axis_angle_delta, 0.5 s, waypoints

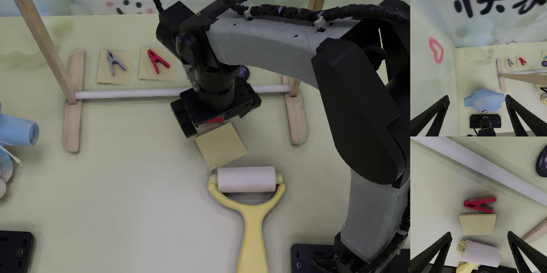R 234 -83 51, -3 -2 -100, 48 -88 1, 93. L 274 351 322, 49 0 -87, -1 -100 -1, 93. Camera -100 -87 703, 43 3 -90, 5 -100 -1

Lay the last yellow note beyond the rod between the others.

right position: -1.3 -0.4 -1.2; rotation: -0.16 0.90 -0.42 1.4; gripper: 9.3
left position: 0.0 0.0 0.0
